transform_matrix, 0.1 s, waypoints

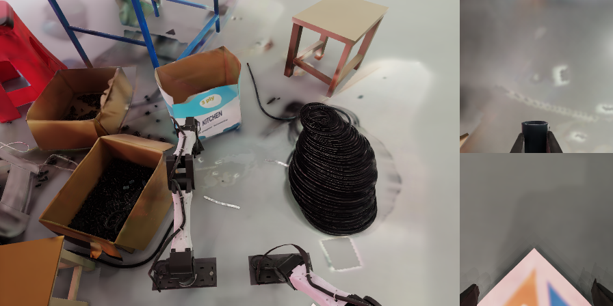R -255 -287 31, -38 3 -92, 13 99 -2, 92. L 565 180 113, 18 9 -98, 41 -91 -1, 17. Camera -149 1 1165, 56 -1 -83, -5 -100 -2
right matrix: -0.915 0.130 -0.382 -0.255 0.126 0.991 0.034 -0.287 0.383 -0.017 -0.924 0.031; gripper: 0.092
left matrix: 0.895 0.409 0.178 0.565 0.399 -0.912 0.088 0.180 0.199 -0.008 -0.980 0.113; gripper: 0.017

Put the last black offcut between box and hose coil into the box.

right matrix: -0.921 0.122 -0.369 -0.259 0.111 0.992 0.052 -0.284 0.373 0.006 -0.928 0.017
left matrix: 0.784 0.575 0.233 0.564 0.567 -0.817 0.106 0.224 0.251 0.048 -0.967 0.219; gripper: 0.012
